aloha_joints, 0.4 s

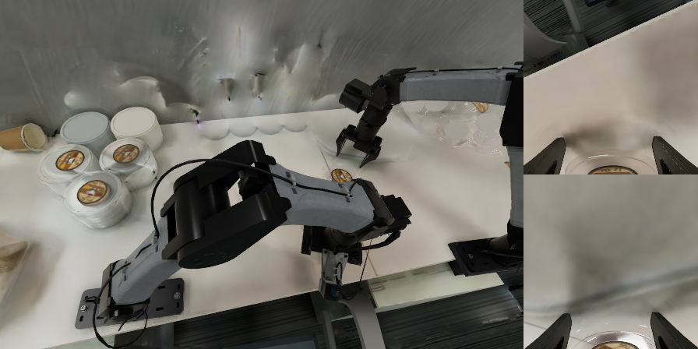R joints 36 132 102 -63 -10 76, 325 -155 14, -14 11 -98, -64 -76 1, 74. L joints -83 128 96 -57 -3 115, 58 7 13, 5 -2 -100, 32 95 0, 82. Camera -101 220 594, 55 -13 -82, -14 -99 7
[-1.456, 2.237, 1.678, -0.994, -0.047, 2.009, 0.88, 0.637, 2.298, 1.776, -1.104, -0.174, 1.332, 0.80]

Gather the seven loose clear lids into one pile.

[-1.452, 2.267, 1.718, -1.014, -0.044, 2.005, 0.89, 0.652, 2.284, 1.760, -1.109, -0.174, 1.338, 0.80]
